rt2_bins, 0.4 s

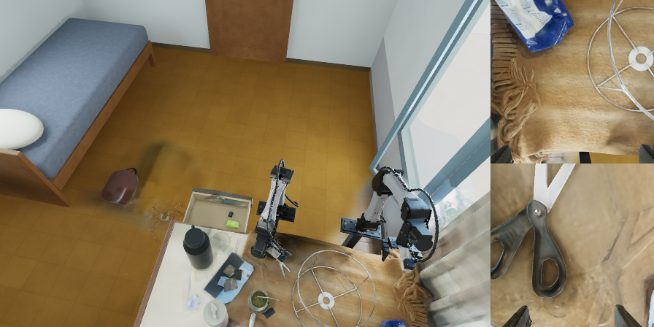R 263 -241 64, 7 13 -99, 87 -48 0, 63. L 271 275 305, 47 0 -88, 0 -100 -1, 93. Camera 787 -227 1500, -58 -13 -81, -22 97 0

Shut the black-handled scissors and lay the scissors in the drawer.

0 127 128 119 128 129 128 84 128 128 128 128 128 128 0
